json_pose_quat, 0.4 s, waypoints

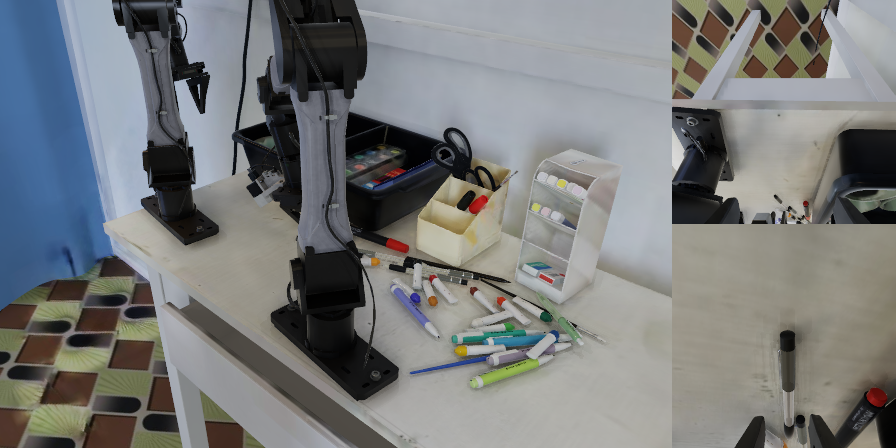R 143 -11 43, 15 -17 -97, 92 39 7, 28. L 120 392 148, 2 -31 -95, 99 11 -1, 58. Camera -363 -685 530, 55 67 -50, 77 -63 0
{"right": {"position": [0.143, -0.011, 0.043], "rotation": [0.111, 0.553, 0.825, -0.031], "gripper": 0.028}, "left": {"position": [0.120, 0.392, 0.148], "rotation": [0.116, 0.660, 0.734, -0.110], "gripper": 0.058}}

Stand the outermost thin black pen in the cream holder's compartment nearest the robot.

{"right": {"position": [0.142, 0.001, 0.050], "rotation": [0.097, 0.552, 0.828, -0.002]}, "left": {"position": [0.120, 0.391, 0.149], "gripper": 0.059}}
